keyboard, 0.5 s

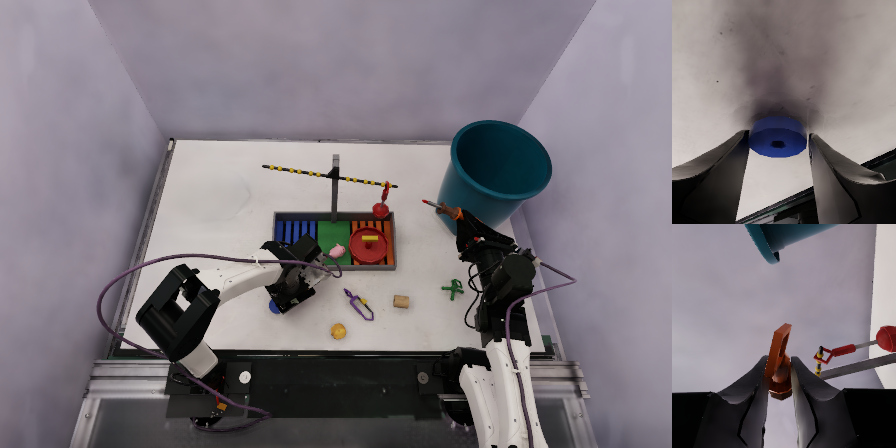R 309 705 419, 0 10 100, -31 95 -9, 15. L -126 964 304, 3 100 3, 58 1 -82, 46. Camera 987, 2 87 49, 100 -2 0

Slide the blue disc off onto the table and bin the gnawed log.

R> d103 r22 w53 k5 e19 l3 x15 L> d1 w1 x46
